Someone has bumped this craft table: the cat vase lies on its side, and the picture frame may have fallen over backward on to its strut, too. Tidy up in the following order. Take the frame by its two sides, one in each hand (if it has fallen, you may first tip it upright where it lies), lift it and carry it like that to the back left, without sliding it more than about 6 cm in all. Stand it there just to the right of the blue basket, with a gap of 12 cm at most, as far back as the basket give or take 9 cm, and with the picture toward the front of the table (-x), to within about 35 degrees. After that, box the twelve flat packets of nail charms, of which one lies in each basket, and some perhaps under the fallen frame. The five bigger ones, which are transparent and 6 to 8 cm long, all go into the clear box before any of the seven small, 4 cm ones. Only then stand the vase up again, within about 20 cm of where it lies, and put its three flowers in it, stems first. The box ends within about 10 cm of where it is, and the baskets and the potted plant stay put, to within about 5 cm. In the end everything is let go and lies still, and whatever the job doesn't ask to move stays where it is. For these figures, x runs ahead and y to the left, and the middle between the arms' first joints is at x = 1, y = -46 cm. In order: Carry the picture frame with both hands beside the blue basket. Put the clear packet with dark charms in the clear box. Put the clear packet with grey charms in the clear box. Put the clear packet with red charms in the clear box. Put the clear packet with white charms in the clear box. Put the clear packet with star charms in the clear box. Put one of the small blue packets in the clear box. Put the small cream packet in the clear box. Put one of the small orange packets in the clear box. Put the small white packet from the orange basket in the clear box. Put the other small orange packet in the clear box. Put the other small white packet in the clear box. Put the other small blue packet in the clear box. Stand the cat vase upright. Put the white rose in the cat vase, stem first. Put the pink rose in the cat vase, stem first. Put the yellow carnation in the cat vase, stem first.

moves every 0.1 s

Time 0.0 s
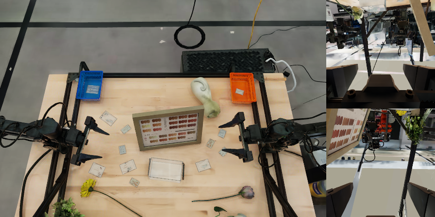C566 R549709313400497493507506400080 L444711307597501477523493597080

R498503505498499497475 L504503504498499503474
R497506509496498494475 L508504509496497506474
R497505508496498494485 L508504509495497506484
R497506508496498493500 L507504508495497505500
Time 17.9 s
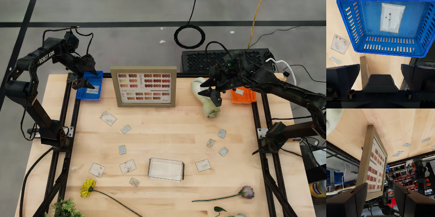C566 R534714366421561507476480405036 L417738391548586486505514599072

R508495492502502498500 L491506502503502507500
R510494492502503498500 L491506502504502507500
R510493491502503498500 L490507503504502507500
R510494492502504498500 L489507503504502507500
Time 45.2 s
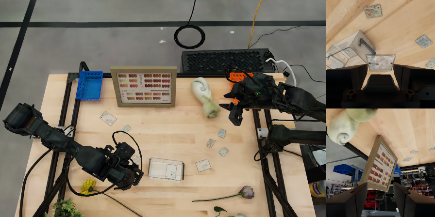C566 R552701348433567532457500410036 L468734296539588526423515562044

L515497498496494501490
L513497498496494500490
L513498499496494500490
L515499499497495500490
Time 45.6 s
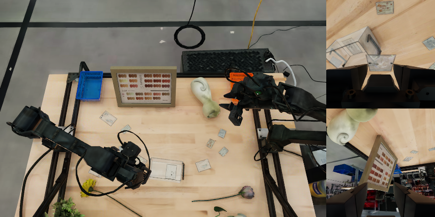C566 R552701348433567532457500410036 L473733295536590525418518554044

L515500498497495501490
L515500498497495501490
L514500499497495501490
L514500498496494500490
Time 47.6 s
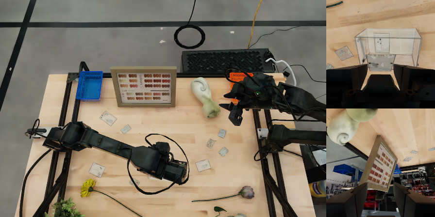C566 R552701348433567532457500410036 L501736291523596516403520517044

L509512499498497500490
L509512499498497500490
L507508499498497500490
L504509499
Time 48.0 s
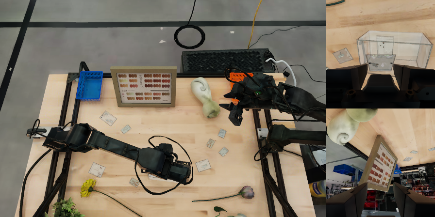C566 R552701348433567532457500410036 L503740291521597515403519513044

L501511499
L501512501
L501510500
L501509500
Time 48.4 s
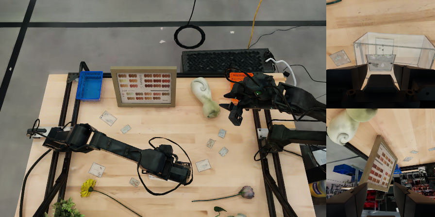C566 R552701348433567532457500410036 L503744291521597514403520512044

L500509500
L500508500
L501504500
L501504501
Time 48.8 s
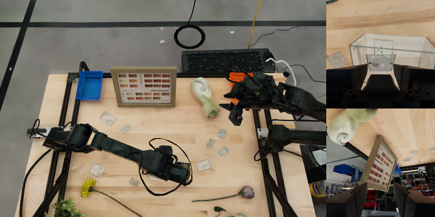C566 R552701348433567532457500410036 L503747291521597514403519512044

L501505500
L500506499
L500505500
L500505500
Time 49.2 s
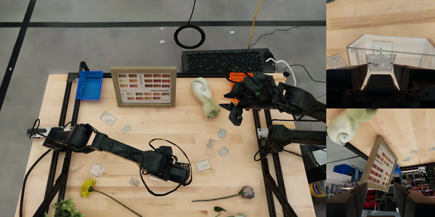C566 R552701348433567532457500410036 L503749291521597514403519512044

L501505501
L501505501
L501505500
L500505500
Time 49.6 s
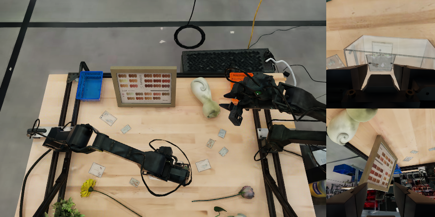C566 R552701348433567532457500410036 L503751291521597514403520512044

L500505500
L500506500
L500506500
L500504500
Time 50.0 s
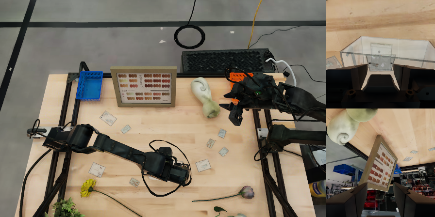C566 R552701348433567532457500410036 L503753291521597514403520512044

hold
hold
hold
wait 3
L501483500500500500530
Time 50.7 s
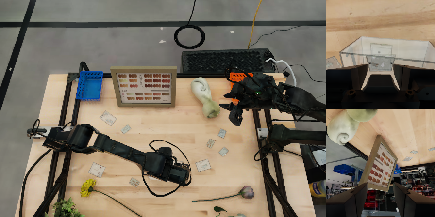C566 R552701348433567532457500410036 L504753291522597514403520512045

L500467500500500500530
L491459500499501500526
L480461501498502502507
L487478500
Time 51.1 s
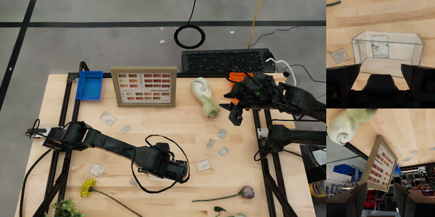C566 R552701348433567532457500410036 L500738291520597513403519513072

L495493500
hold
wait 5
L494499500499500501507
L488499500498501501507
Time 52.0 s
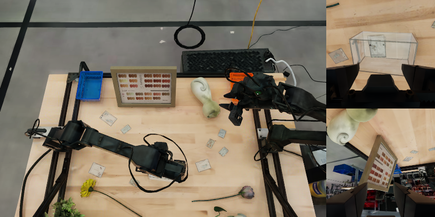C566 R552701348433567532457500410036 L498738291520597512403518513075

L485500501498502501500
L486500500498502501500
L486500500
L485500501499501502500
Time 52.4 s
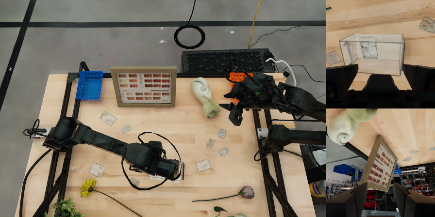C566 R552701348433567532457500410036 L492737291518598509403517515079

L485500501498501502500
L485499500498501502500
L485501501498501502500
L486500500
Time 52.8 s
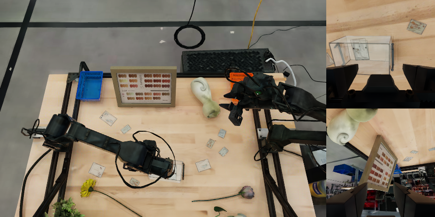C566 R552701348433567532457500410036 L486737291515599506402514516079

L486501500498501501500
L486500500498502501500
L485500500498502502500
L485500501
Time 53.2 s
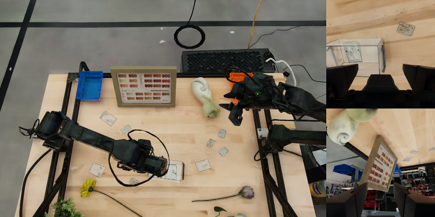C566 R552701348433567532457500410036 L480737291514599503403513518079

L486500501498501501500
L485501500498501502500
L486500500498501502500
L485500500498501502500
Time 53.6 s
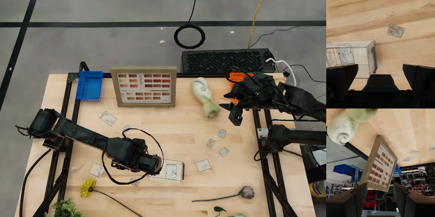C566 R552701348433567532457500410036 L474737292512599500402511519079

L485500501498501502500
L485500501
L485500501499502501500
L485500500499502502500
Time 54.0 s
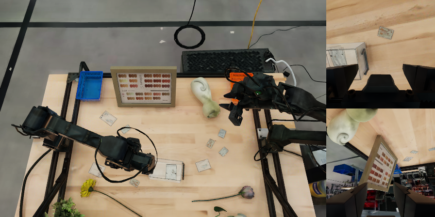C566 R552701348433567532457500410036 L468736292510600498403510521079

L485500500498501502500
L485500500498501502500
L485501501498501501500
L486500501498501501500
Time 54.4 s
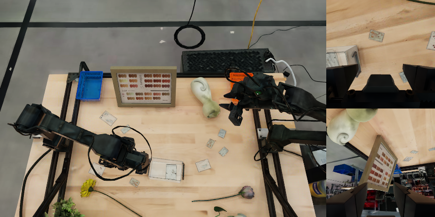C566 R552701348433567532457500410036 L462736292508600495403508522079

L485501500498501502500
L485501500498502502500
L485500501
L486500500498501501500
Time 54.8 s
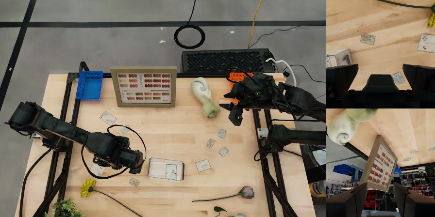C566 R552701348433567532457500410036 L456736292506600493403507524079

L486502500498501502500
L485503500498502502500
L485504500498502502500
L485503501
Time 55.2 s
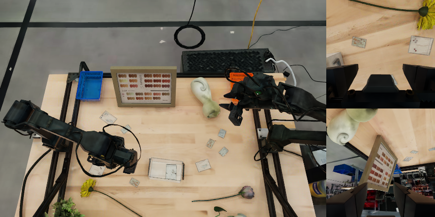C566 R552701348433567532457500410036 L450737292503599490404505526079

L486503501498501501500
L486504500498501502500
L487505500498501502500
L487506501498501502500
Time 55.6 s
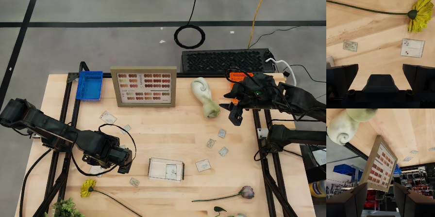C566 R552701348433567532457500410036 L445739292500599488404504527079

L486507501498502502500
L487506500
L488507500498501501500
L488508500498501501500
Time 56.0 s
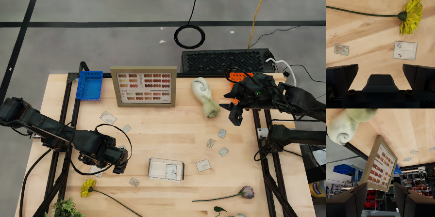C566 R552701348433567532457500410036 L439741292498599485404503529079

L488509500498501502500
L488509501498501502500
L488508500498502501500
L489509500498502501500
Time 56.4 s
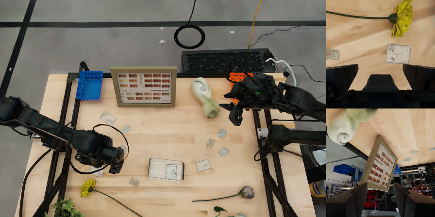C566 R552701348433567532457500410036 L435745293496598482405501531079

L490510500498501502500
L489510500498501502500
L489511500498501502500
L490510500
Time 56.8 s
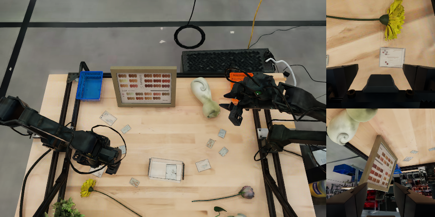C566 R552701348433567532457500410036 L430749293493598480405500532079

L491510500498501501500
L491509500
L492509500499502501500
L493508501499502501500
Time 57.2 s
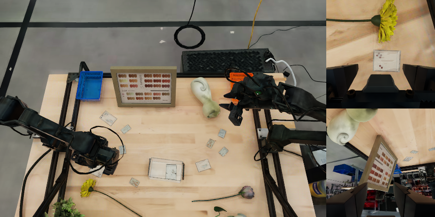C566 R552701348433567532457500410036 L427752293492597479406499534079

L494507500
L493507500499500501500
L495507500
L497504501
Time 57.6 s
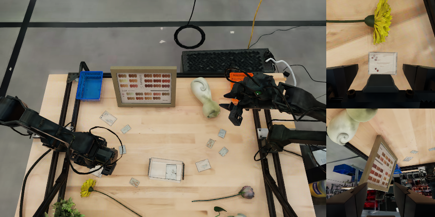C566 R552701348433567532457500410036 L425755293490597477406499535079

L499504500499500500500
L499505500
L499506500
L499505500
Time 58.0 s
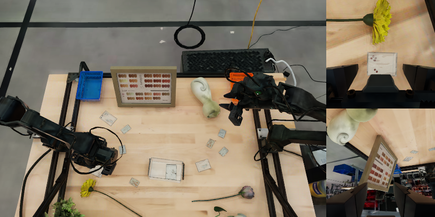C566 R552701348433567532457500410036 L424757293490597476406499535079

L499506500
L499506500
L499505501
L499505501
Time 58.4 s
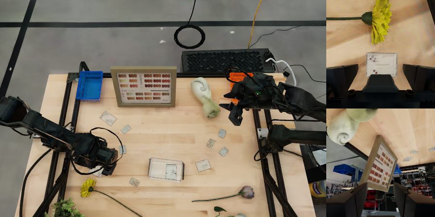C566 R552701348433567532457500410036 L424759293490597476406499535079

L499505500500500501500
L499505500
L499505500
L498506500
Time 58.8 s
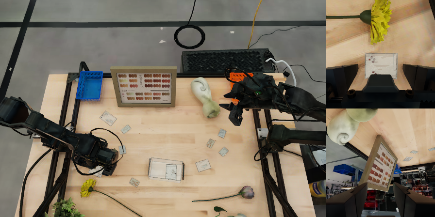C566 R552701348433567532457500410036 L424761293490597476406499535079

L499505500
L499502500
hold
hold
hold
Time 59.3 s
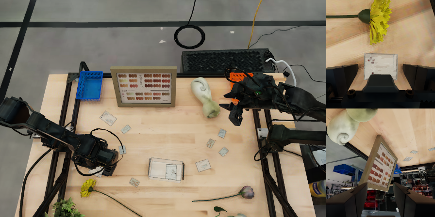C566 R552701348433567532457500410036 L423761293489597476407499536079

L500502501500500500460
L500502501500500500460
L499501500500500500460
L500501500500500500460
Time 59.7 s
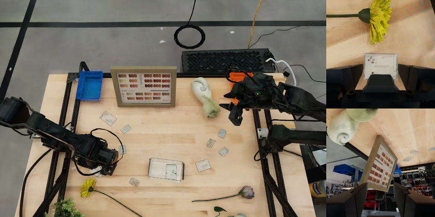C566 R552701348433567532457500410036 L423762293490597476406499535061

L500501500500500501460
L499501500500500501460
L500501500
L499501501
hold
L505487500501500499490
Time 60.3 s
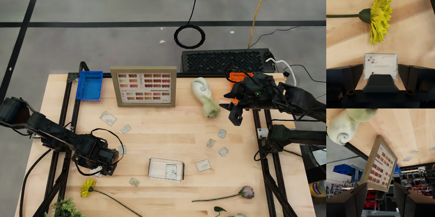C566 R552701348433567532457500410036 L424761293490596476406499535060

L511474500501499498490
L523466499502497497490
L530467499503496496490
L534467499503496495490
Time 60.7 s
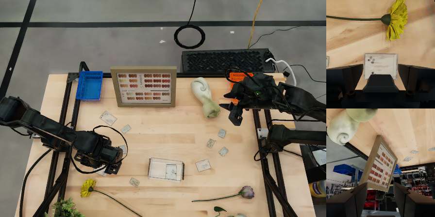C566 R552701348433567532457500410036 L433749292495597478405502532060

L533469499503496496490
L532473499503496496490
L531477499503496496490
L524485500502498497490
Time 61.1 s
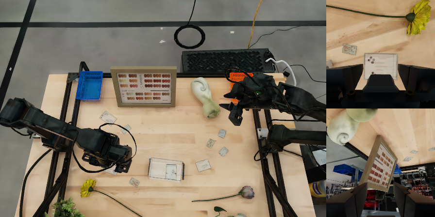C566 R552701348433567532457500410036 L445739292501598482404506527060

L518491500501498498490
L514494499
L514494500501498499490
L514495500502499499490
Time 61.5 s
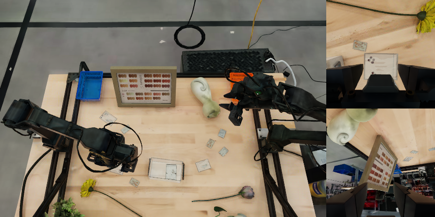C566 R552701348433567532457500410036 L451736292502599483404507526060

L514496500502499498490
L515497499
L514498499501498499490
L515497500
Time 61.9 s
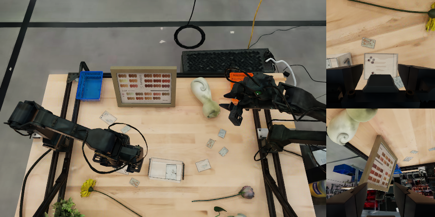C566 R552701348433567532457500410036 L457735291505599485403508524060

L514497500501498498490
L515498500
L515499500501499499490
L516499499501499499490
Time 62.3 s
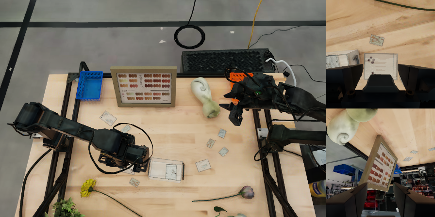C566 R552701348433567532457500410036 L463735291507599486403510523060

L515500499501498498490
L514500500
L515500500501499499490
L516500500502499499490
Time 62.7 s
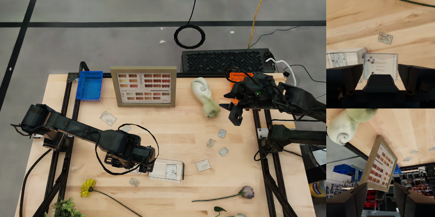C566 R552701348433567532457500410036 L469735291509599488403511521060

L515500499502499498490
L515500499501498498490
L515500500
L515500500501498499490
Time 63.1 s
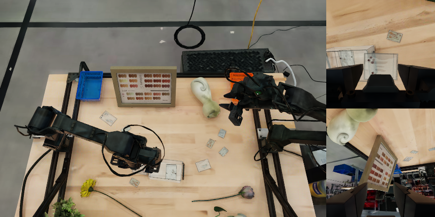C566 R552701348433567532457500410036 L475735291511599489403513519060

L515500500
L515500499501499499490
L515500499501499498490
L514500500
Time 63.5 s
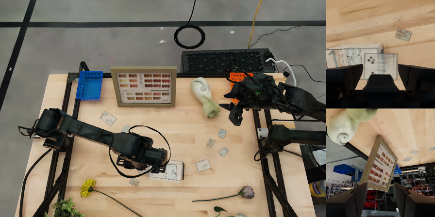C566 R552701348433567532457500410036 L481735290512599491403514518060

L515500499501499498490
L515500499501498498490
L515500500
L515499500501498499490
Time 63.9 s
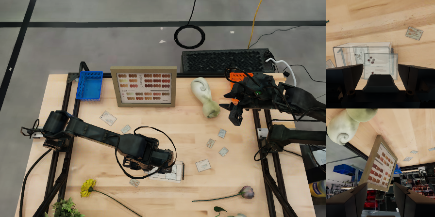C566 R552701348433567532457500410036 L487735290515599492403516517060

L515500500
L515499500501499498490
L515500500501499498490
L515500500502499499490
